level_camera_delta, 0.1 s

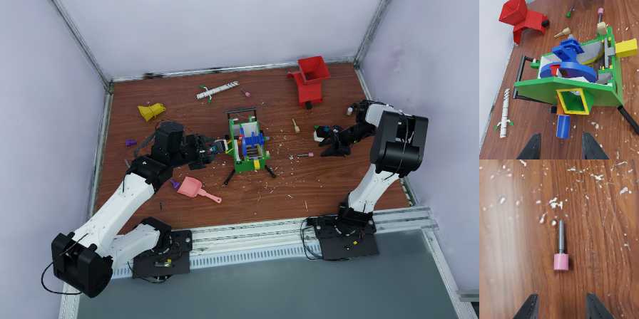R 291 890 501, -62 79 -1, 0 1 100, 37. L -95 732 426, 63 54 55, 22 55 -80, 32. Camera 936, -2 89 46, 100 2 0

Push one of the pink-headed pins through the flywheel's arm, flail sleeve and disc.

R490510497506500500501 L500500500500500500500
